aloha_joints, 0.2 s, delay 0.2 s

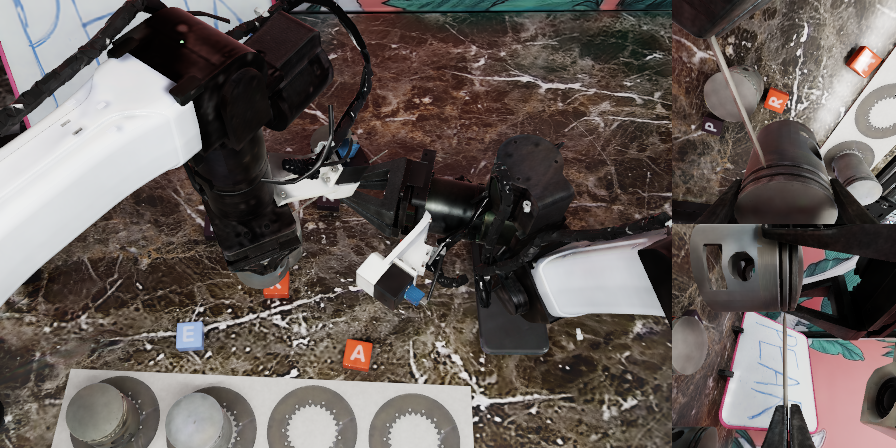R joints 26 111 46 65 -52 -91, 350 9 155, 23 97 -1, 0 1 100, 2. L joints -36 108 102 -83 -1 29, 287 93 158, 0 -1 -100, -91 -41 0, 57. Camera 5 0 713, 48 2 -88, 1 -100 -2
[-0.621, 1.884, 1.785, -1.451, -0.010, 0.502, 0.62, 0.452, 1.945, 0.796, 1.143, -0.902, -1.580, 0.02]

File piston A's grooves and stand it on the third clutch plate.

[-0.617, 1.876, 1.779, -1.470, -0.007, -0.654, 0.18, 0.450, 1.944, 0.796, 1.135, -0.886, -1.607, 0.00]
